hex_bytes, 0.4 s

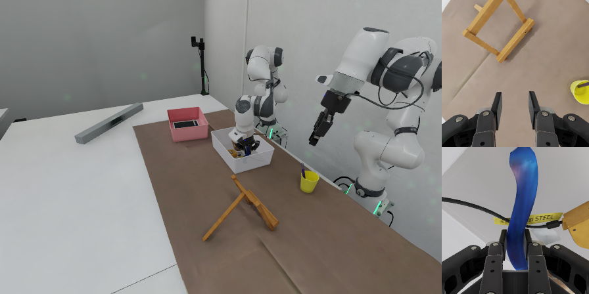R 156 689 1060, 17 93 32, -97 10 23, 25. L 310 372 646, -31 95 -8, 34 19 92, 34. Camera 727, 0 53 85, 100 0 0

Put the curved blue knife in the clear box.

7FD8017FA800800800FF08008008008008008009A4
